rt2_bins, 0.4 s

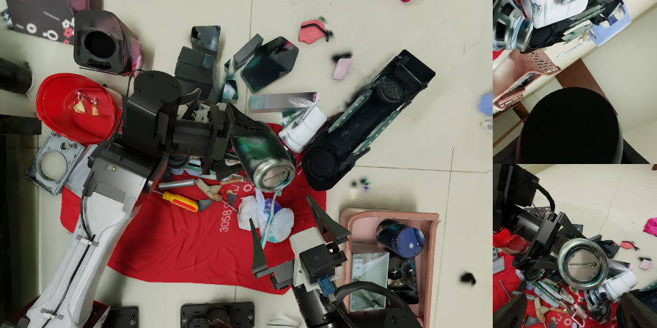R 363 -256 314, 84 32 -44, 36 -93 0, 91. L 463 -224 235, -10 -96 -25, 78 -23 58, 70. Camera 464 -167 693, -7 -9 -99, 1 -100 9

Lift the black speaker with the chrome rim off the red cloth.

0 128 128 128 128 129 128 0 128 128 128 128 128 128 111
